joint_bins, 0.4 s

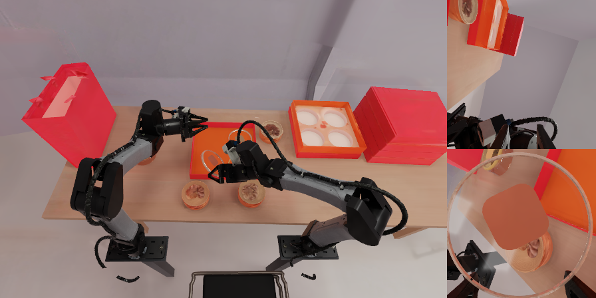R joints 49 80 51 -13 -18 41, 218 19 154, 23 73 -64, 37 -67 -64, 80. L joints -13 93 58 26 65 -98, 365 70 269, 20 -98 -6, 28 -1 96, 27. Camera -177 27 909, 56 -3 -83, -1 -100 3

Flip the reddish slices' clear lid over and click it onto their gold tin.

161 151 157 90 169 108 204 128 128 127 129 128 127 77
